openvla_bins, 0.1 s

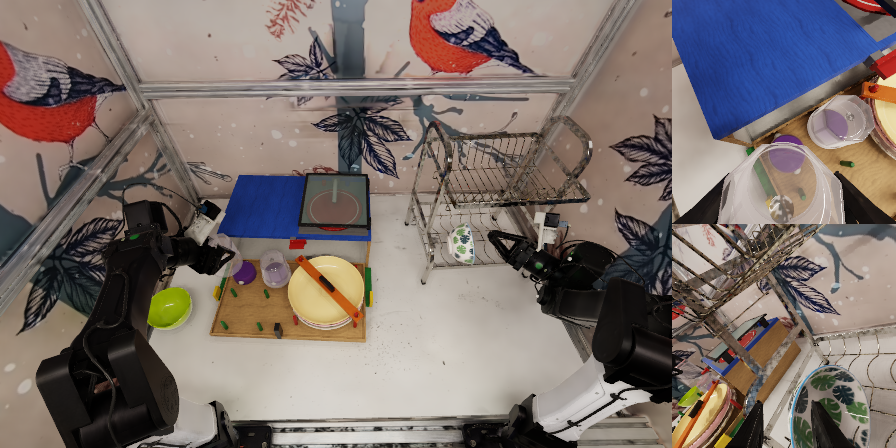R 400 30 755, -67 -56 49, 63 -6 78, 31. L -285 59 735, 36 0 93, 84 42 -33, 69. Camera 797, -1 -64 -77

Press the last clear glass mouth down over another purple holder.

128 129 128 128 128 128 84 129 129 132 128 128 128 164
